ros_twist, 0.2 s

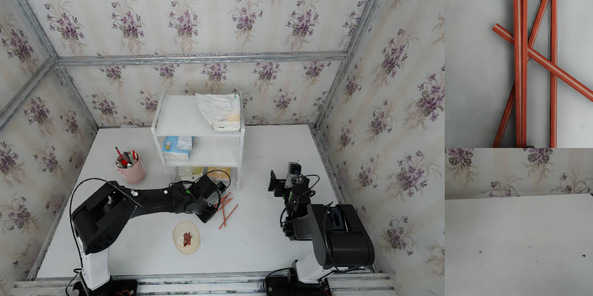R 367 -313 126, 98 -3 -19, -4 -100 -4, 93. L 275 -20 15, 26 -29 -92, -76 -66 -1, 5. Camera -128 -65 875, 64 -1 -77, -2 -100 0

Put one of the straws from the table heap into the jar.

right_twist: {linear: {x: 0.000, y: 0.000, z: 0.000}, angular: {x: 0.00, y: 0.00, z: 0.00}}
right_gripper: {position: 0.093}
left_twist: {linear: {x: 0.000, y: 0.000, z: 0.000}, angular: {x: 0.00, y: 0.00, z: 0.00}}
left_gripper: {position: 0.000}
